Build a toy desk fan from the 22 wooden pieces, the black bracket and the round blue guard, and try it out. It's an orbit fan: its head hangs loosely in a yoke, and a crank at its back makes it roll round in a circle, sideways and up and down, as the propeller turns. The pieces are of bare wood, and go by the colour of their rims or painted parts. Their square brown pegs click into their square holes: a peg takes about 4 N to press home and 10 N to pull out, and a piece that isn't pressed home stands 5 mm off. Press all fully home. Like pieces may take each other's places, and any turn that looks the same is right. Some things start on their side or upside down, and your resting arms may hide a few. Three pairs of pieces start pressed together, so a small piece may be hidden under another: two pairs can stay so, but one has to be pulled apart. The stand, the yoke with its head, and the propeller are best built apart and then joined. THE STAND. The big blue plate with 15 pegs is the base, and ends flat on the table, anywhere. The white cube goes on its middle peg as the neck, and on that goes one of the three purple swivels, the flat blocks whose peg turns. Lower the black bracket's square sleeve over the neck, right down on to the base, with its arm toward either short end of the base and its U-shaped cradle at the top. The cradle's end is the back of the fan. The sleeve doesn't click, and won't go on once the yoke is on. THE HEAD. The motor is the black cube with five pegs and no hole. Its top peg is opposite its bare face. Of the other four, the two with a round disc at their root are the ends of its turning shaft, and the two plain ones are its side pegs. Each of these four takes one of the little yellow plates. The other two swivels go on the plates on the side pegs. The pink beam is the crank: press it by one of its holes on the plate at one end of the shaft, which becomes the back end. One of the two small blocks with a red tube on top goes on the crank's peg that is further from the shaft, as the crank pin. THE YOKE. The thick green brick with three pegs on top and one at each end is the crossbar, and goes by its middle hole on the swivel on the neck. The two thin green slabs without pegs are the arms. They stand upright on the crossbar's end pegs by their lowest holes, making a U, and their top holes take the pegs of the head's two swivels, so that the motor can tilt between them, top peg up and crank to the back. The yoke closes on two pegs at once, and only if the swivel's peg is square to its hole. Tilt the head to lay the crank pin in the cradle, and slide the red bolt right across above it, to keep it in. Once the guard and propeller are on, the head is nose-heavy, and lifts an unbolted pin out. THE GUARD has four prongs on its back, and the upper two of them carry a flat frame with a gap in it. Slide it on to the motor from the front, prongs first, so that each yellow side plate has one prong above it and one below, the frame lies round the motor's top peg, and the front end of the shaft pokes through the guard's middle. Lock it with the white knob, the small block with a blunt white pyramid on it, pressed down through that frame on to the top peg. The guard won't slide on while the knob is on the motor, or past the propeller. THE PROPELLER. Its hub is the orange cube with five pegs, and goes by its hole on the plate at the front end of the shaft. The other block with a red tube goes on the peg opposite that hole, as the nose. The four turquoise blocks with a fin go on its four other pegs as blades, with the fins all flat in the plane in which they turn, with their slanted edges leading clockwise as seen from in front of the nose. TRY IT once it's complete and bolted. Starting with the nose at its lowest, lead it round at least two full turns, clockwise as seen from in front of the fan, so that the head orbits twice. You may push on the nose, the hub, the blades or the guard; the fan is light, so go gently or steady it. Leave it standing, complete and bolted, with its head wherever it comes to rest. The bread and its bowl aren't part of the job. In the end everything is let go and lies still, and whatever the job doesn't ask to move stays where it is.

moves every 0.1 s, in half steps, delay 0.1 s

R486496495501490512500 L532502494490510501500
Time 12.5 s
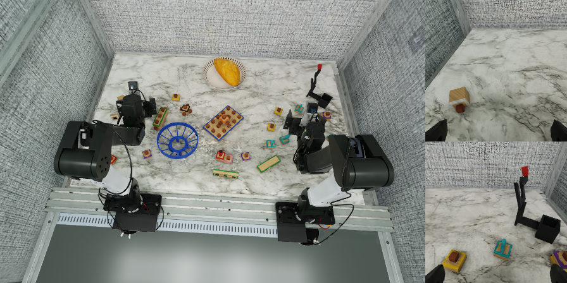C563 R589689379512524596599488491093 L426689397475539588597510523094

R473494490504480524500 L565504488480522499500
R445486481503460550500 L625502478460544501500
R426482475500444570500 L663496474444558502500
R406480470493428585500 L688502464430566504500
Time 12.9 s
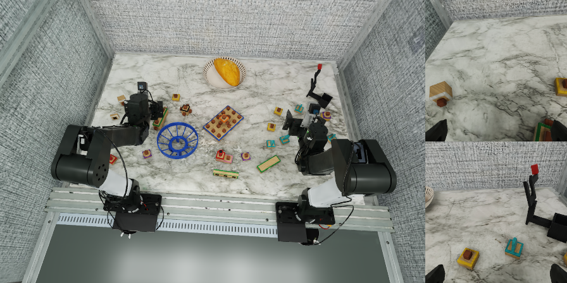C563 R587688378499523597600501501093 L438689395487549586599512508094

R390484465486420591500 L689524446419568511500
R377490458472412592500 L676546431413564520493
R373484454466410590500 L663560421411562524493
R373472454459408587500 L647556420418554527487
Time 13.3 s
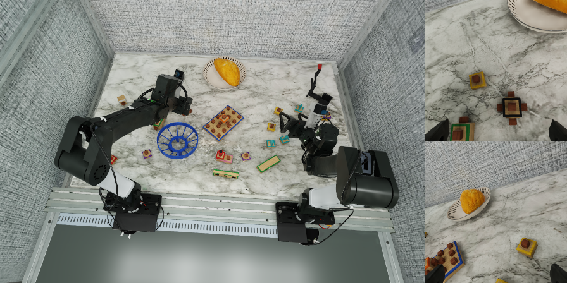C563 R573686374452519586580548535093 L476686394516576563592511463087

R375468452453408581500 L637542423426550527490
R378474448443408574500 L626532428434544526484
R382474443436408568500 L618526430438540528489
R382472437430406559500 L588522436451528523482
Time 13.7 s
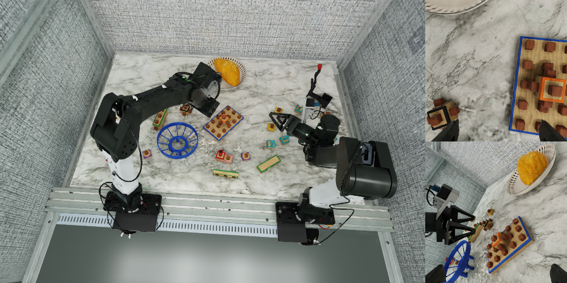C563 R556682370416509554537581545093 L503690389520592534578506438067

R388472437425406551500 L564520442465516518487
R402470442440424536500 L519516449475506514493
R416474447453444523500 L500510466483500511500
R449480461473468512500 L487506485488496507500
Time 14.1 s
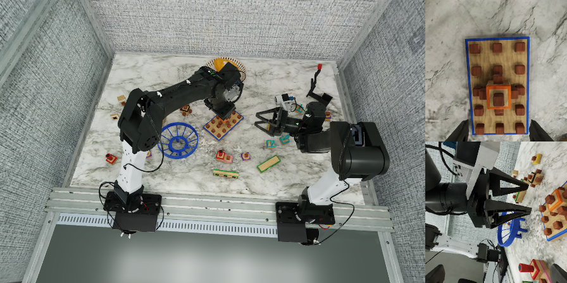C563 R539680363401500515503597524093 L513692382517596521572503430055

R477482479488484507500 L490504493492496505500
R496488496496492502500 L492506495494496504500
R500490500 L494504496494496504500
R500492500 L494504496494498502500
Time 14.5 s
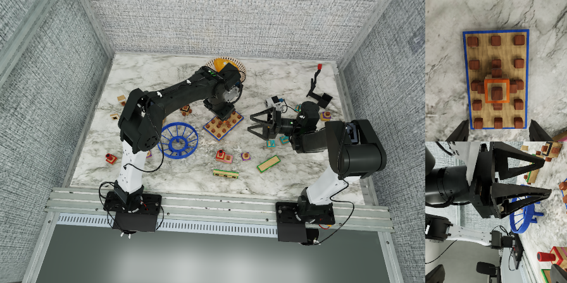C563 R536679360400498508499598518093 L512692381515597520572503431055

R500494500 L496504498
R500494500 L496502498
R500494502
R500496502
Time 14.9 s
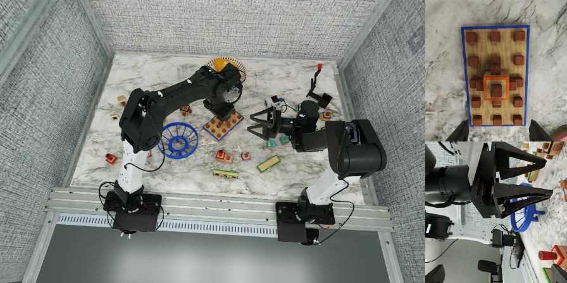C563 R536678361400498506499598517093 L512692381514597518573502431055

hold
hold
hold
hold
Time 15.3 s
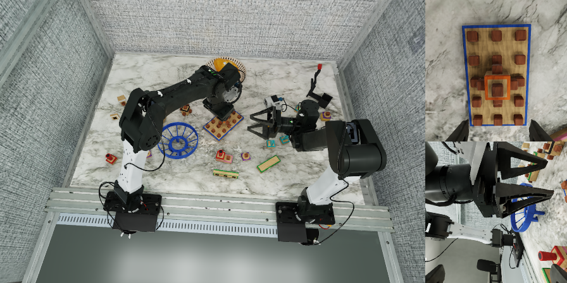C563 R536678361400498506499598518093 L511692381514597518573502431055

L504510506
L508520507502498500500
L513540515502498498494
L519554521504496496494
L517556521504496496495
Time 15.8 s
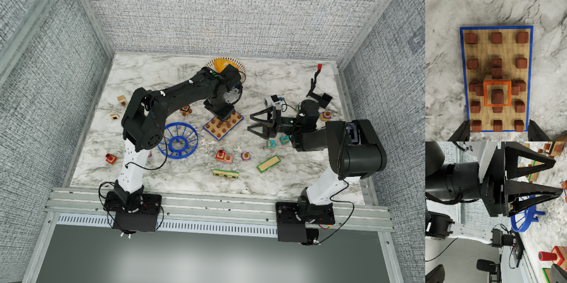C563 R536678361400498506499598518093 L513696383515597518573501432049

L513554515
L509540511
L506528508
L502518504
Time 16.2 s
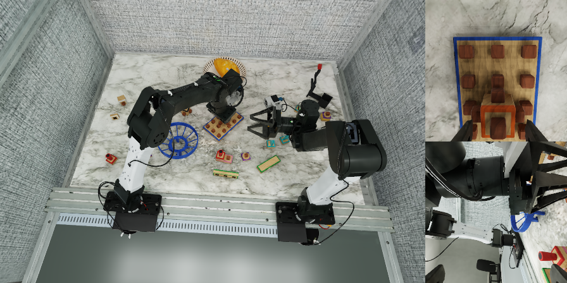C563 R536678361400498506499598518093 L515702385515597519574501433047

L498514500
L496514498500498500460
L496514496500498500460
L496514494500498500471
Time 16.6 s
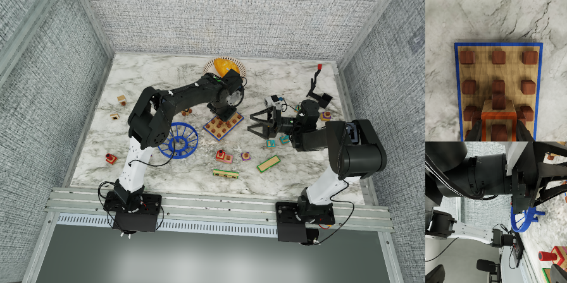C563 R536678361400498506499598518093 L515702385516597520574501433030

L496514494500500502471
L496514494500500502471
L496514494
L496514494
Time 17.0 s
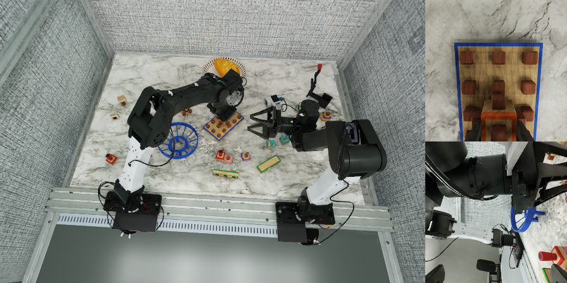C563 R536678361400498506499598518093 L515702385517597520574501433030

L494498494
L494482494
L492424470500478502490
L489368447502456502490
L486322409510422495490
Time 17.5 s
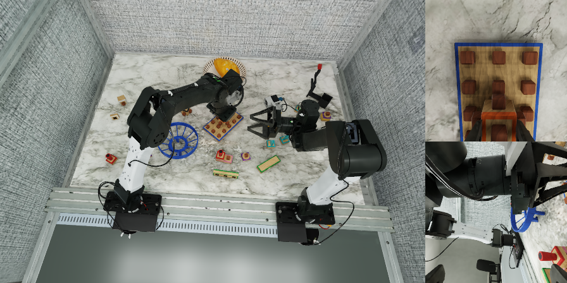C563 R536678361400498506499598518093 L513701383512598518580501440030

L488290380523398485490
L487308385527404480490
L474350405523414481490
R470500502500502500460 L467418454513440491490
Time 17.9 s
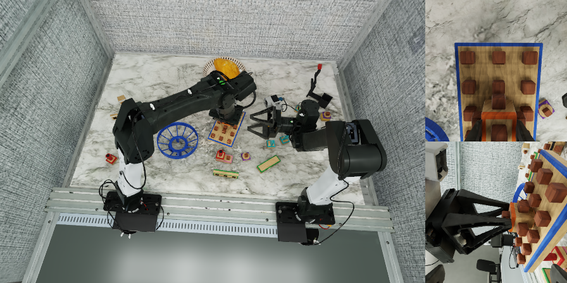C563 R536678361400498506499598518093 L516673363511595531596497473030

R440500506500502500460 L465458492510458499490
R446502505500502500471 L474468506510476499490
R468506508498502500490 L484468507512488499490
R493510514496506500495 L490466507512494497490
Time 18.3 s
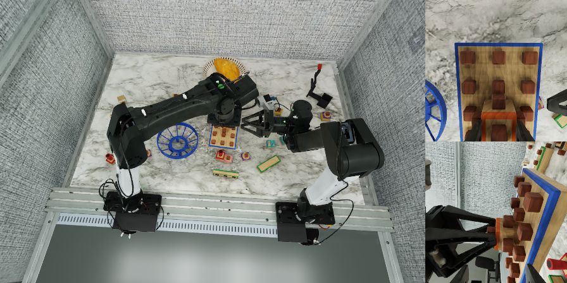C563 R529676359400498504498598521048 L513672362506595532599498489030

R499512514496506500500 L492466506512496497490
R501512510496504500500 L494468504510498497490
R501512508 L496470502508500497490
R500510506 L498476502506500496490
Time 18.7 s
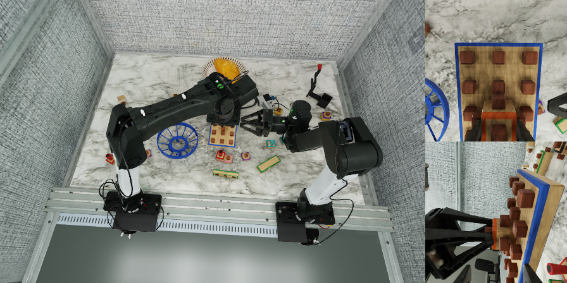C563 R528677361400497505499598520045 L511671363504594535600499492030

R500506504 L500486500
L502496500
L504504500
L504506500
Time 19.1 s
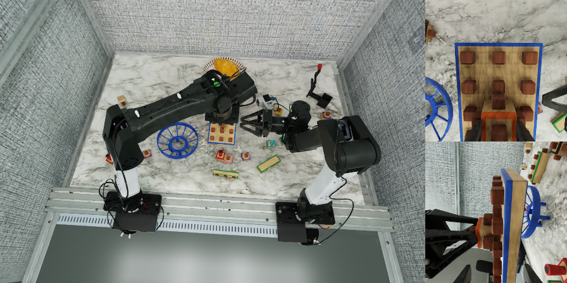C563 R528678361400497506499598519045 L511667363506593537600497492030

L504506500
L504506500
L504506500
L502504500
L504506500
L504504500
L502504500
L502504500
L502504500
L502504500
L502504500
L502504500
L502504500
L502504500
L502504500
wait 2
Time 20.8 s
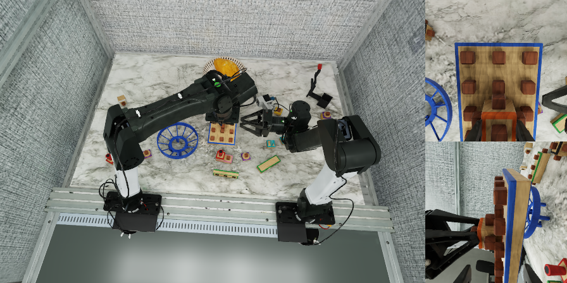C563 R528678361400497506499598519045 L511668363505593537600497492030

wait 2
R496508496498500502500
R492516495498500504500
R490518493
R487514491498500506500
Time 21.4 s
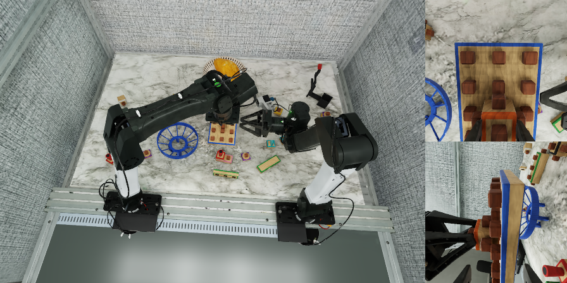C563 R528680362400497506498598518045 L511668363506593537600497492030

R481504489
R475500492
R475496492
R476496496
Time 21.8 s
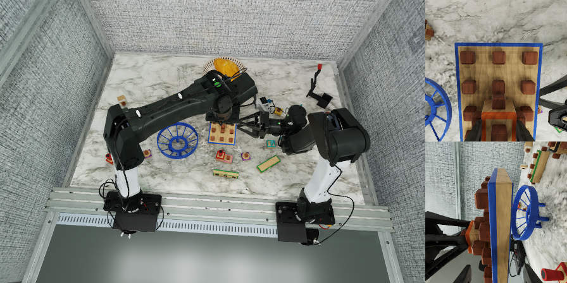C563 R525681361400495505496598518045 L511668363506593537600497492030

R478498497
R480500499
R480500501
R484500503
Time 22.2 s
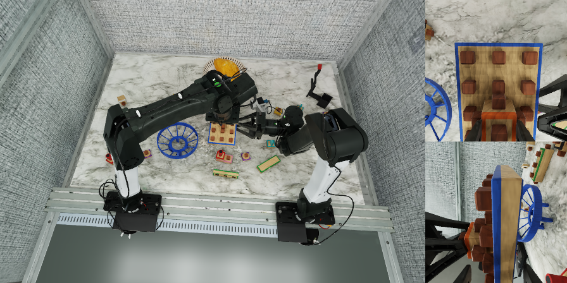C563 R523681361400495506496598518045 L511668363506593537600497492030

R486498503
R490498503
R492500501
R494500500
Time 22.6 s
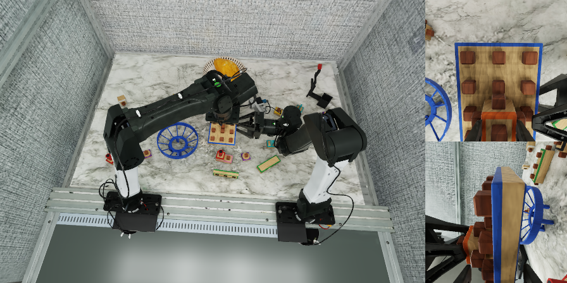C563 R522681361400494506496598519045 L511668363506593537600497492030

R494500500
R494500498
R496500500
hold
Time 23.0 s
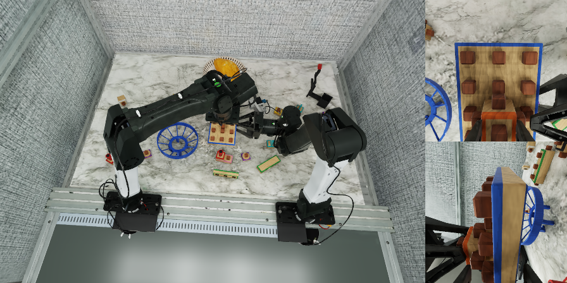C563 R521681361400494506496598518045 L511668363506593537600497492030

hold
hold
R498500498
hold
R498500498500500500460
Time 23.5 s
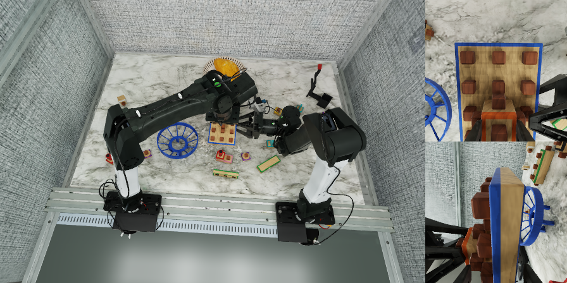C563 R521681361400494507496598518045 L511668363506593537600497492030

R498500498500500500460
R500500498500500500474
R500500498500500500474
R500500498500500500474
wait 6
R500494500504500500490 L500500500500500500515
R500490500506500502490 L500500500500500500515
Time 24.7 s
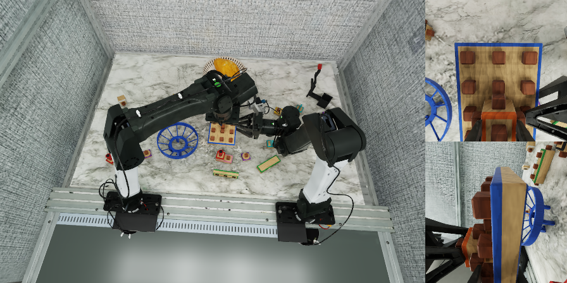C563 R521681361400494507496598518027 L511668363505593537600497492031

R500490500506500502490 L500500500500500500513
R500488500508500501490 L496502498
R500488500506500502490 L494504496
R500488500506500502490 L494504496
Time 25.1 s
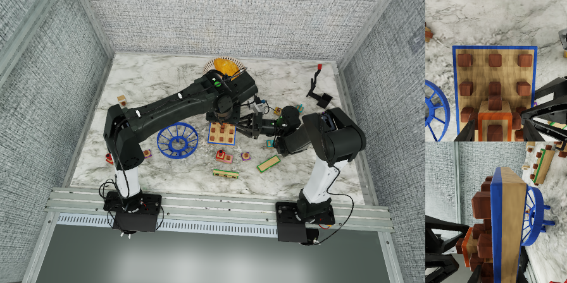C563 R520681361400494507496598518027 L512667363507592538600496492044

R502490500506500502490 L494504496
R502490500506500502490 L494504496
R502490500506500502490 L494504496
R502490500506500502490 L496504496
R502492500 L496504496
R502494500 L498504498
R502494500 L498504498
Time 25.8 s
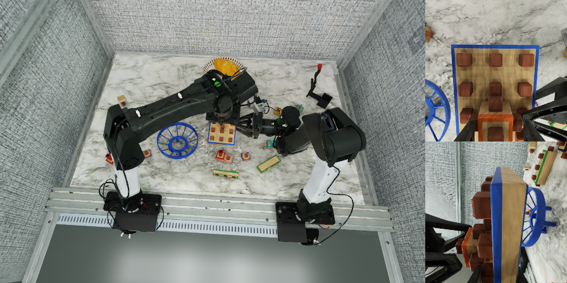C563 R520680361400494507495598520027 L511667363506592537600496492044

R500496500
hold
hold
hold
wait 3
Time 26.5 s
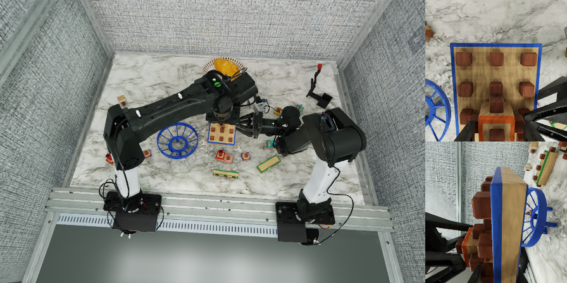C563 R520680361400494507495598520027 L511668363506593537600497492044

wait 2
L498502496
L495506492
L495506490
L495502492
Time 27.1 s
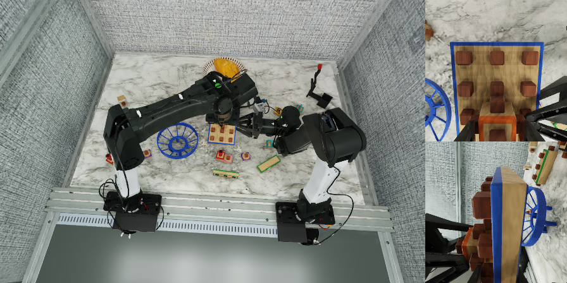C563 R520680361400494506495598519027 L511669362505593538600497492044

R500494502 L496500494
R500496502 L496500494
R500496502 L496500494
R500496502 L496500494
R500496502 L496500494
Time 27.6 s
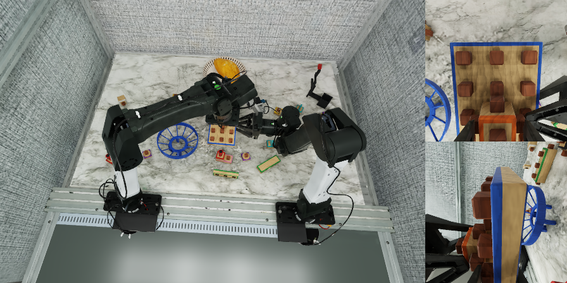C563 R520680361400494506495598519027 L511669362506592538600497492044

R500496502 L496500494498500500460
R500496502 L498500494498500500460
R500496502 L500500496498500500471
L500500496498500500471
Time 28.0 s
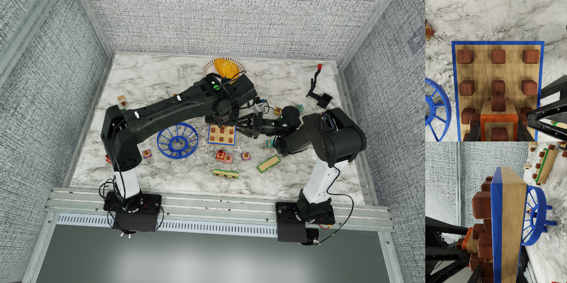C563 R520680361400494506495598520027 L511669362506592538600497492031

L500500496498500500471
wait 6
R502512502494502498490 L502490502502500498490
R502524500486502497490 L506480506506500494490
R504542500476504494490 L511466509509500489490
R504554498469504492490 L513454513513500487490
R504556498467504490490 L513452513513500485490
R506566498461506488490 L515444515515500483490
R508574497457508489490 L517436517519498481490
R510580497453508487490 L517430519519498479490
R512584497451508487490 L517426519521498479490
R512590499449508485490 L517422521523498477490
R512596497445510483490 L519416523524498474490
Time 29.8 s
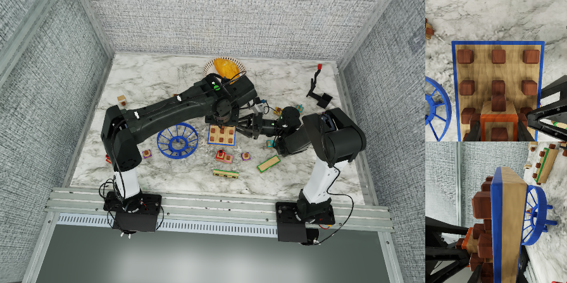C563 R520680360400494506495598519027 L511669362506592538600497492030

R514602497441510484490 L519410523524498472490
R514604495441510484490 L517408523524498472490
R514604495441510484490 L517408523524498474490
R514604495441510484490 L517408523524498474490
R514604497441510484490 L517408523524498474490
R512604497441510484490 L517408523524498472490
R512604497441510484490 L517408523524498474490
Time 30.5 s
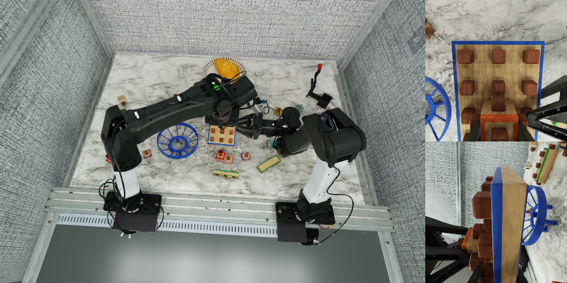C563 R520680360400494506495598520027 L511669362506592538600497492030

R512606497439510482490 L517412523524498474490
R512604493441506484490 L517430521521498479490
R505566488459498489490 L507500516508498497490
R501530488478494495490 L503566510493498516490
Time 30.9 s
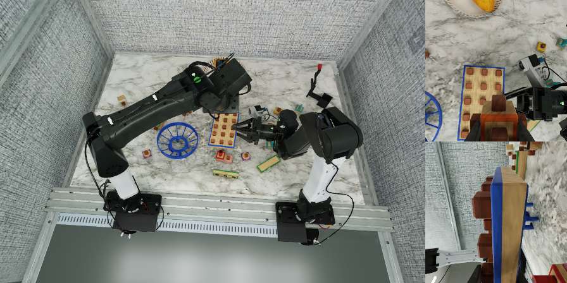C563 R522692361401502514502600498027 L512646363524581553597477491030

R499512488490494499490 L504582506487500521490
R497502492496494500490 L500564500489502517490
R497498492 L498530498495502508490
R497496492 L498502496
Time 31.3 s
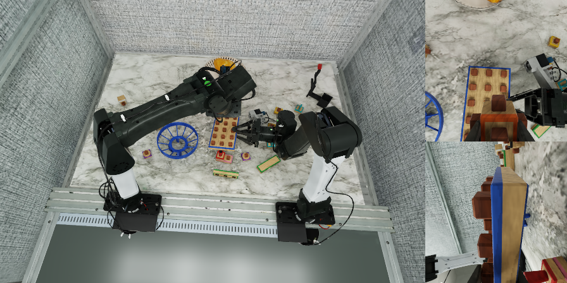C563 R522694361401504513503600492027 L513657364516586549599486493030

R498494496 L500494498
R498494498 L500494498
R500494500 L500494498
R500494502 L502494496
